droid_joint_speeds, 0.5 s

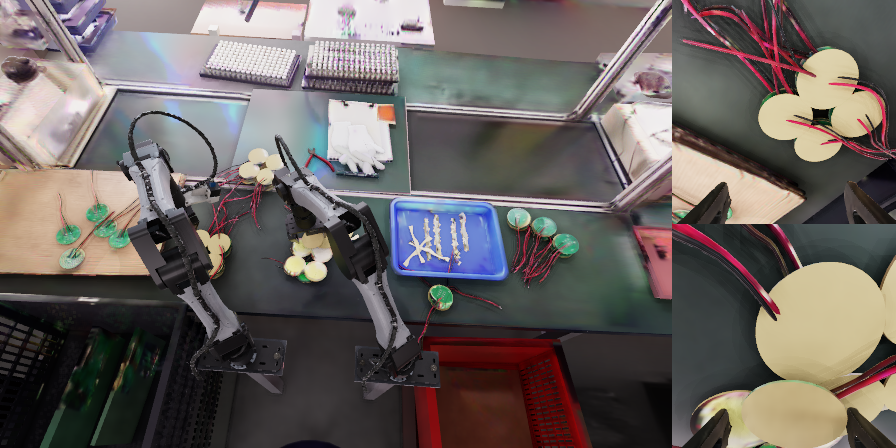R joints 38 131 107 -72 4 24, 332 56 27, -4 -12 -99, 26 -96 11, 76. L joints 32 107 94 -78 0 84, 295 377 130, -1 -1 -100, -80 -60 1, 75. Camera -160 -32 964, 50 2 -87, 7 -100 2

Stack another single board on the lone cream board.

[-0.01, -0.13, 0.02, -0.12, -0.01, 0.03, 0.53, 0.00, 0.00, 0.00, 0.00, 0.00, 0.00, 0.19]
